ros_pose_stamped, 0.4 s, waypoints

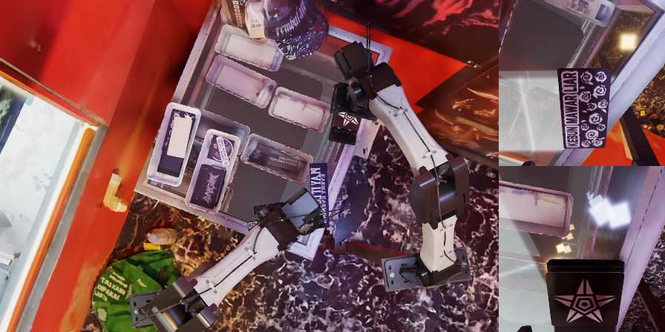R 410 -178 67, 0 0 -100, -32 -95 0, 63. L 154 53 71, -1 2 -100, -100 0 1, 60. Camera 188 96 1333, 9 -1 -100, -14 -99 0
right_pose: {position: {x: 0.4098, y: -0.1785, z: 0.0671}, orientation: {x: 0.987, y: -0.160, z: -0.002, w: 0.000}}
right_gripper: {position: 0.0626}
left_pose: {position: {x: 0.1542, y: 0.0531, z: 0.0713}, orientation: {x: -0.708, y: 0.706, z: 0.012, w: 0.004}}
left_gripper: {position: 0.0601}

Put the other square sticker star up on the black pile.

right_pose: {position: {x: 0.4064, y: -0.1788, z: 0.0375}, orientation: {x: 0.987, y: -0.159, z: -0.006, w: 0.001}}
right_gripper: {position: 0.0594}
left_pose: {position: {x: 0.1540, y: 0.0530, z: 0.0714}, orientation: {x: -0.708, y: 0.706, z: 0.012, w: 0.004}}
left_gripper: {position: 0.0600}
